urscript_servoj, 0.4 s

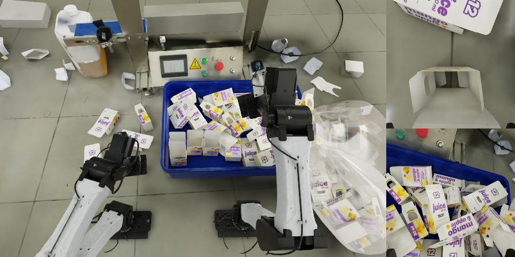R joints 0 71 95 -66 8 -18, 314 -243 364, 74 -13 -66, 11 -94 31, 94. L joints -17 47 44 -65 -9 -21, 180 194 136, 40 4 -92, 10 -100 0, 93. Camera -87 -17 875, 49 -3 -87, -2 -100 2
servoj([0.0012, 1.2317, 1.6531, -1.1447, 0.1368, -0.3140]) # right
rq_move(2) # right
servoj([-0.2893, 0.8187, 0.7639, -1.1296, -0.1507, -0.3582]) # left
rq_move(3) # left

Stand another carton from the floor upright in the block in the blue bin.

rq_move(0) # right
servoj([-0.2982, 0.8157, 0.7642, -1.1065, -0.1652, -0.3709]) # left
rq_move(0) # left
